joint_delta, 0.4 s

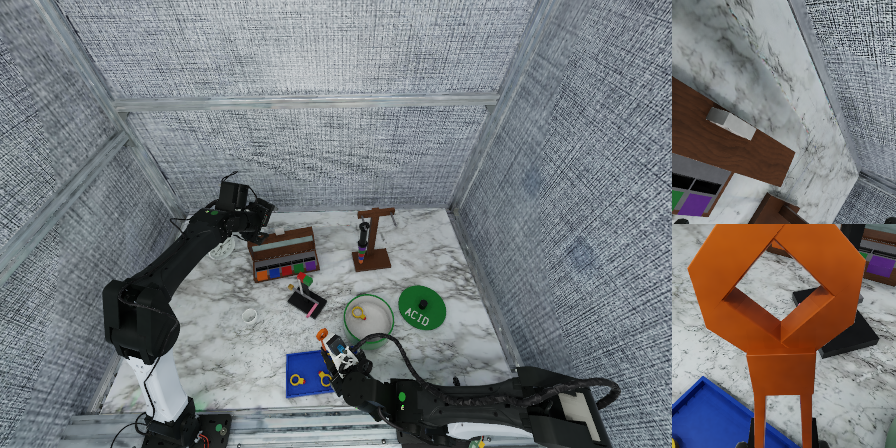R joints 79 60 13 17 35 19, 150 -46 105, 70 58 -41, 64 -77 -1, 30. L joints -14 114 102 -35 11 -76, 514 134 203, 61 -36 -71, 59 -40 70, 86. Camera -61 -66 846, 66 -1 -76, -3 -100 -1

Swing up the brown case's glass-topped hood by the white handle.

R496439554341483497498
